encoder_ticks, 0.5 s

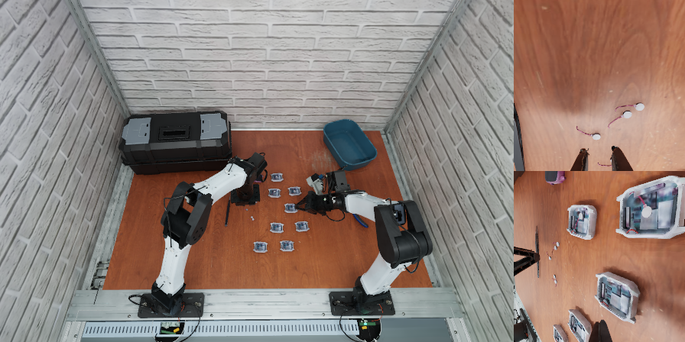R joints 11 98 48 -11 -42 25, 327 -123 47, 21 73 -66, 4 -68 -74, 0. L joints -34 121 93 -58 0 -37, 343 66 39, 5 -3 -100, 5 -100 3, 16. Camera -148 50 987, 56 -2 -83, -1 -100 1
2176,3168,2594,1919,1571,2327,0,1659,3421,3103,1383,2046,1624,16

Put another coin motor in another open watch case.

2171,3219,2603,1908,1570,2323,0,1656,3463,3104,1380,2048,1626,17
